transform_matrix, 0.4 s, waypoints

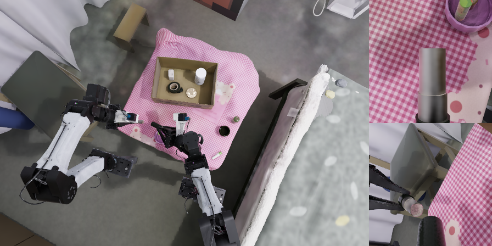R 220 30 139, 28 91 -32, 42 -42 -81, 20. L 215 179 115, 13 -50 -86, -98 -20 -3, 20. Camera 154 -94 930, 15 4 -99, 29 -96 0
right matrix: 0.863 0.419 0.280 0.220 -0.092 -0.415 0.905 0.030 0.496 -0.807 -0.320 0.139; gripper: 0.020
left matrix: 0.152 -0.980 0.128 0.215 -0.845 -0.196 -0.498 0.179 0.513 -0.033 -0.858 0.115; gripper: 0.020

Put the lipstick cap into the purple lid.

right matrix: 0.935 0.118 0.333 0.205 -0.114 -0.791 0.601 0.020 0.335 -0.600 -0.727 0.128; gripper: 0.000
left matrix: 0.540 -0.681 0.495 0.220 -0.507 -0.733 -0.454 0.197 0.672 -0.006 -0.741 0.224; gripper: 0.000
